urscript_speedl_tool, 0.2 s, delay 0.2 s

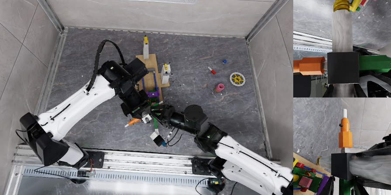R 33 647 176, -86 32 40, -30 -95 12, 32. L 5 621 152, 46 80 -39, 82 -21 53, 26. Camera 829, 1 94 34, 100 -1 0

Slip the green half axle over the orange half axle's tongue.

speedl(in_tool([-0.001, 0.003, -0.001, 0.00, 0.00, 0.00]), a=5) # right
rq_move(170) # right
speedl(in_tool([0.002, 0.002, 0.000, 0.00, 0.00, 0.00]), a=5) # left
rq_move(223) # left
